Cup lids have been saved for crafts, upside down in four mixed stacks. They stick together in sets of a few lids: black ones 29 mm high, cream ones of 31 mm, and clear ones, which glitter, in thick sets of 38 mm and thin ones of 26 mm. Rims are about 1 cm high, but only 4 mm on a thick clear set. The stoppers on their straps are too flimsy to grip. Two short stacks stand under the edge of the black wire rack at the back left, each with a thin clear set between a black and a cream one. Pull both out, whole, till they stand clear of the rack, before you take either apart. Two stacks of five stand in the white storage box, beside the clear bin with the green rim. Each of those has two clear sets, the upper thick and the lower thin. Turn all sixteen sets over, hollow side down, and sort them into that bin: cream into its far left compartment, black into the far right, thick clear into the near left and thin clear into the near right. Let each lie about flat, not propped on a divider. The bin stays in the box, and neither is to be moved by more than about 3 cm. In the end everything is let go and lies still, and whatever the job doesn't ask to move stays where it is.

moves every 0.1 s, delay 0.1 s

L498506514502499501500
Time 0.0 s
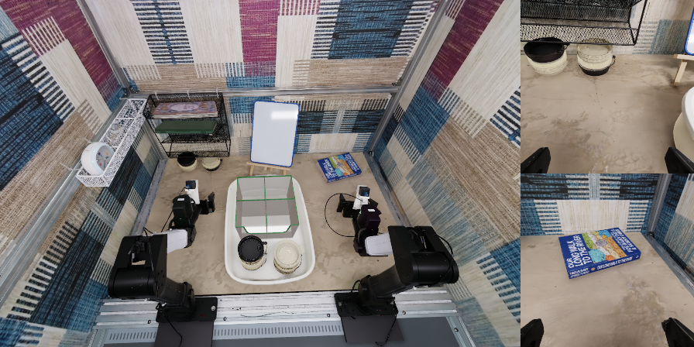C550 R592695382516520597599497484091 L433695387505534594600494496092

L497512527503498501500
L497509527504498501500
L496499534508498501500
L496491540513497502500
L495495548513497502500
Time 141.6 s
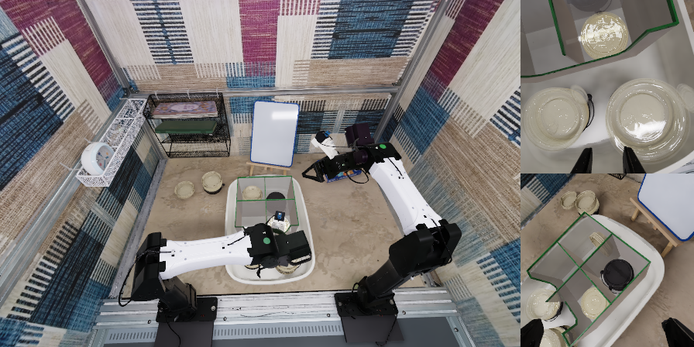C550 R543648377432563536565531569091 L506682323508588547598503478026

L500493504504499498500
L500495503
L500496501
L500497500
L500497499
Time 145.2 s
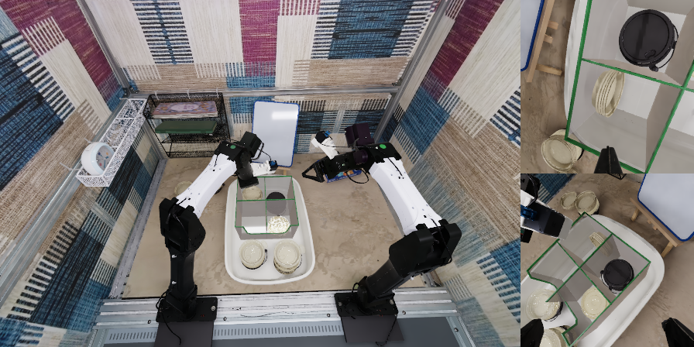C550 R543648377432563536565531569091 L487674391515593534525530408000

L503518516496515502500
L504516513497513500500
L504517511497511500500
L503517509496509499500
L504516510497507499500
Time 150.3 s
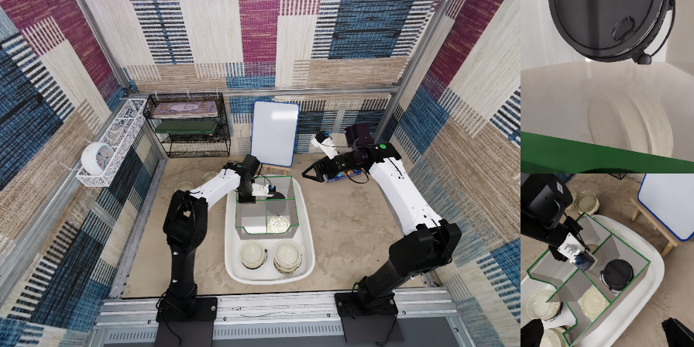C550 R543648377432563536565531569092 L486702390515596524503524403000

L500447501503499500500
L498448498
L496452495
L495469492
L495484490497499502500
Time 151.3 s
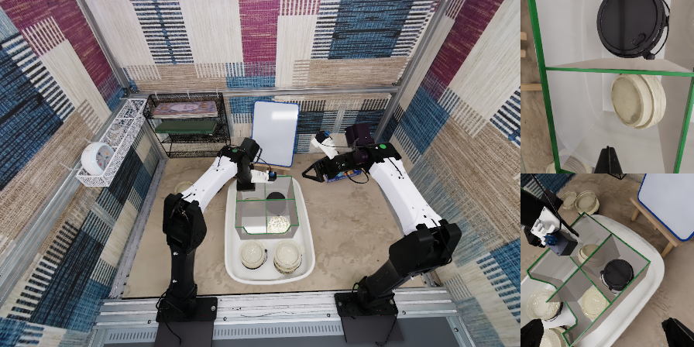C550 R543648377432563536565531569092 L486684391515595527503527404000

L500496498
L500496499
L500496499
L500496500
L500496500
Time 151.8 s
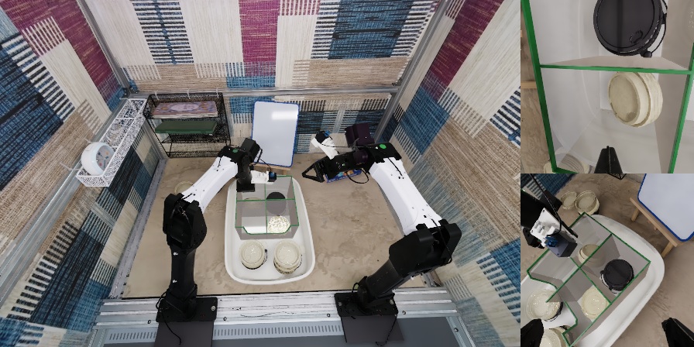C550 R543648377432563536565531569092 L486684391514595527504526404000

L501497500
L501499501
hold
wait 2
L501505500496500499500
L502510499492500499500
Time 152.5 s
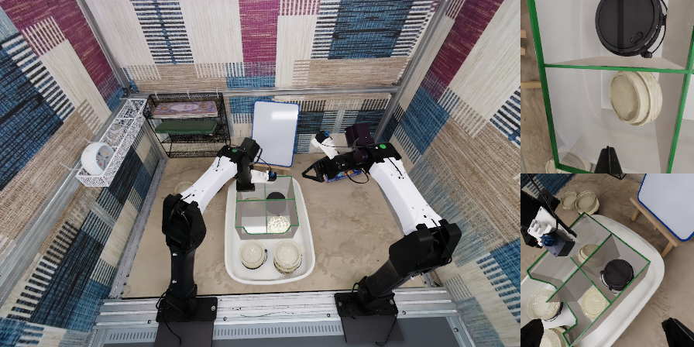C550 R543648377432563536565531569092 L486683390514595527504527404000

L503516497488500499500
L504526495484500499500
L502534491481500500500
L501534490480500500500
L500531489480499500500
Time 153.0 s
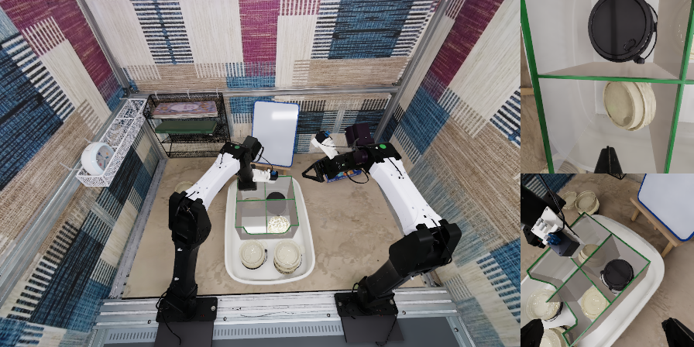C550 R543648377432563536565531569092 L488686390516597517503516401000

L501529489481499499500
L500530486480499500500
L500532484480499500500
L500533484481499500500
L499535482483499500500
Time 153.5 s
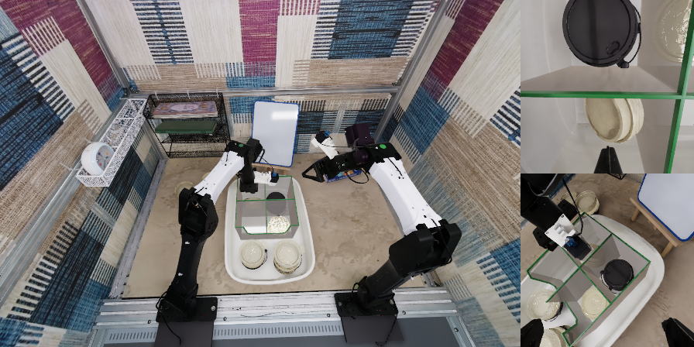C550 R543648377431563536565531569092 L489692388516599503504503400000

L499528486487499500500
L498522490490499500500
L498521494492499500500
L498524495492500500500
L498527495492500500500
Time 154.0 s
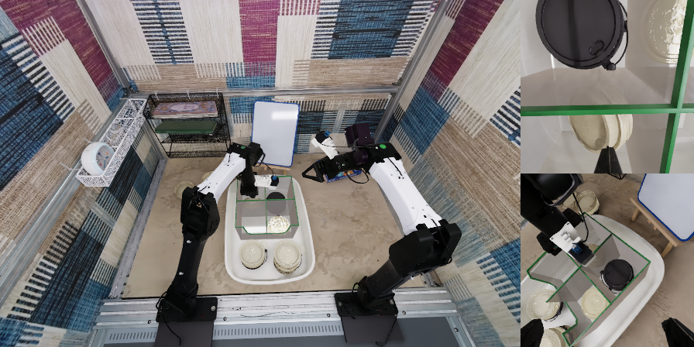C550 R543648377431563536565531569092 L489696386516599497504496400000

L498528496493499500500
L498529497493500500500
L498529497494500500500
L499527498494500500500
L498529498494499500500
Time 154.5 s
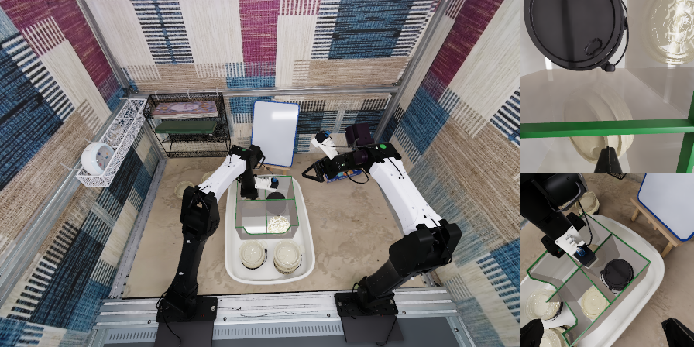C550 R543648377431563536565531569092 L489700385515599495504494400000

L498524498494500499500
L498523497494500500500
L498520497494500500500
L498519496494500500500
L497509498493500500500
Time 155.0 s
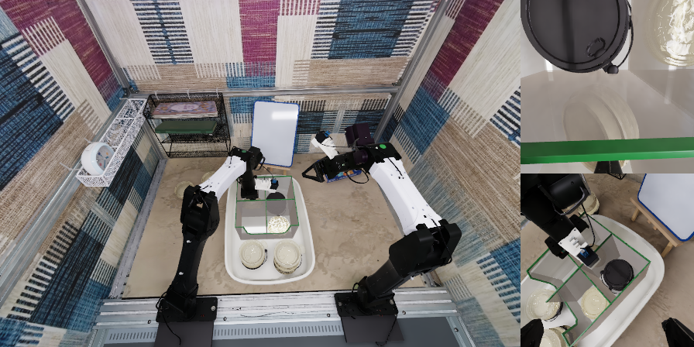C550 R543648377431563536565531569092 L489701386516599496504495400000

L497499499493500500500
L496485502499500500500
L496473501505500499500
L495469499510501500500
L494461501515501500500
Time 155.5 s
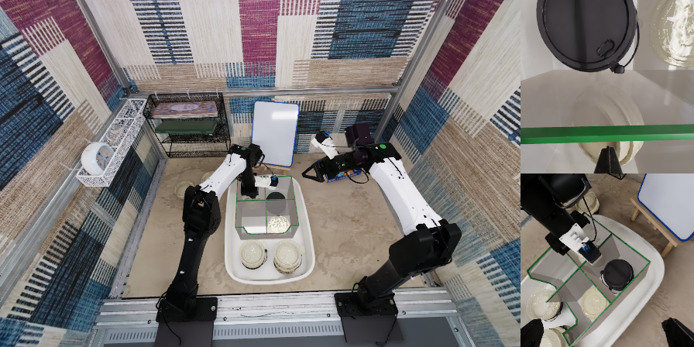C550 R543648377431563536565531569092 L489699388517599496505495400000

L495457504520501500500
L496458507522501500500
L499473506516501500500
L500487506510500501500
L500497506505500501500
